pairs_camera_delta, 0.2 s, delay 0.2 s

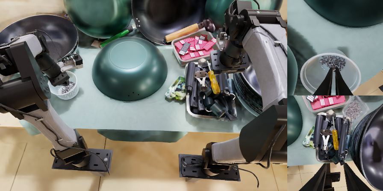R 269 -84 629, 15 29 94, 99 -7 -14, 43. L -331 -54 783, 12 41 90, 59 70 -40, 8. Camera 711, -1 -50 -86

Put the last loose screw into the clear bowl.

R: position x=+0 y=+0 z=+0 rotation rx=+0.0 ry=+0.0 rz=-0.1 grip=+1 | L: position x=-2 y=+10 z=+18 rotation rx=-0.8 ry=-0.1 rz=-3.3 grip=+10
